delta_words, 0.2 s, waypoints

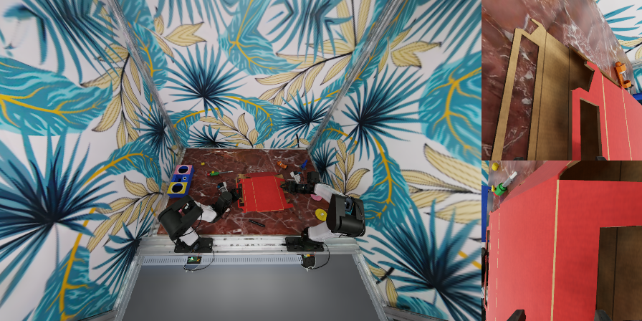R 289 791 413, -77 54 34, 59 80 9, 45. L -12 817 398, 46 42 78, 59 -81 9, 45. Camera 890, 1 78 63, 100 -2 0

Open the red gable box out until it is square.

R left 6 down 15 away 2 tipnear 1 cw 1 tipright 1 close 1 L right 6 up 7 away 5 tipaway 2 cw 1 close 1
